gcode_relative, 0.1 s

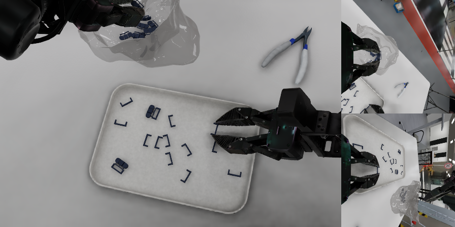R 452 -33 22, 23 84 -50, 97 -26 0, 24. L 649 126 151, 48 -43 -77, -74 -67 -8, 27. Camera 152 -6 852, 37 8 -92, 3 -100 -7

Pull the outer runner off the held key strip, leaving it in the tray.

T1 G91 G1 X0.0 Y0.3 Z-0.7 A0.0 B0.0 C0.0 S13.7
T2 G91 G1 X3.0 Y1.6 Z-2.1 A-0.5 B-0.4 C0.8 S16.2
